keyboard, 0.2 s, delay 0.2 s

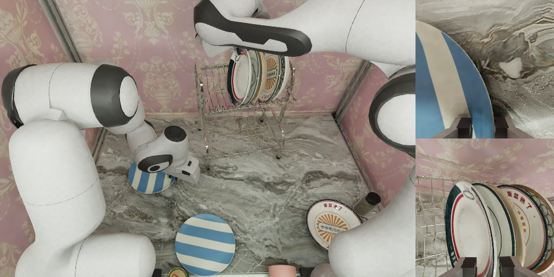R 103 397 685, 43 88 20, 89 -45 8, 19. L -142 854 514, -13 99 4, 94 14 -33, 19. Camera 871, -1 77 64, 100 1 0

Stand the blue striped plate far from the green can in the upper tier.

R> d4 r17 s24 k1 q3 j2 L> a3 r13 w1 l1 x18
